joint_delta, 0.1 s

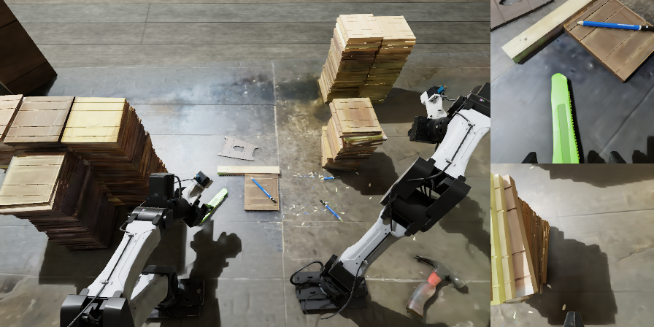R joints -45 113 113 -69 -26 -32, 369 -498 223, 54 7 -84, -10 -98 -15, 0. L joints -6 57 27 -25 27 31, 237 126 94, 46 -51 -73, -73 -68 2, 54. Camera -117 9 875, 53 -2 -85, -5 -100 -1

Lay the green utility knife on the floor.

done
